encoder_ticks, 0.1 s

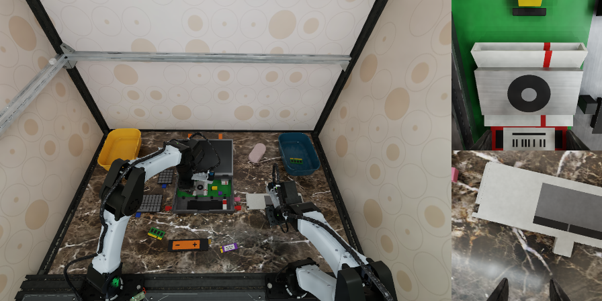R joints 11 62 31 -34 -2 -4, 235 -254 68, 41 12 -91, 26 -97 -1, 37. L joints -29 128 100 -60 4 61, 377 79 32, 0 -9 -100, -100 0 0, 59. Camera -129 -50 875, 65 -2 -76, -1 -100 2
2172,2752,2402,1662,2027,2004,37,1713,3508,3190,1369,2096,2737,59

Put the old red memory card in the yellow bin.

2314,2790,2421,1670,2068,2089,38,1724,3488,3220,1310,2068,2744,53
